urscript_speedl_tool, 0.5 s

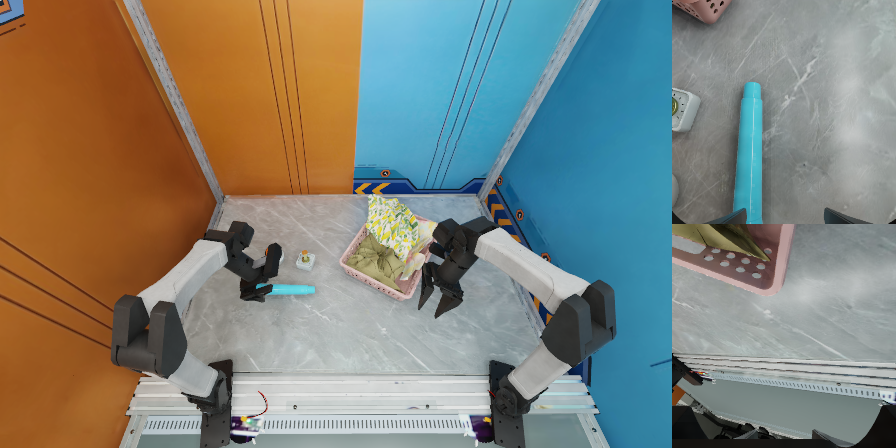R 239 698 288, -42 85 -31, 89 32 -32, 47. L -226 769 383, 49 87 -2, 1 -3 -100, 67. Camera 879, 0 77 64, 100 1 0

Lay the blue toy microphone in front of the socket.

speedl(in_tool([0.000, 0.000, 0.000, 0.00, 0.00, 0.00]), a=5) # right
rq_move(94) # right
speedl(in_tool([0.000, 0.014, -0.009, 0.00, 0.00, 0.00]), a=5) # left
rq_move(24) # left
